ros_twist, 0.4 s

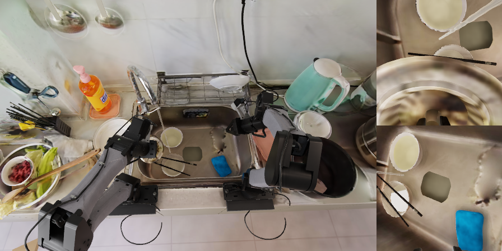R 248 -183 76, 24 51 -82, 28 -85 -45, 26. L 168 160 73, 32 -16 -93, -12 -98 13, 12. Camera -140 8 848, 47 -1 -88, -3 -100 -1

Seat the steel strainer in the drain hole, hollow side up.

right_twist: {linear: {x: 0.000, y: 0.000, z: 0.000}, angular: {x: 0.00, y: 0.00, z: 0.00}}
right_gripper: {position: 0.026}
left_twist: {linear: {x: -0.002, y: -0.084, z: -0.074}, angular: {x: 0.00, y: 0.00, z: -0.01}}
left_gripper: {position: 0.000}
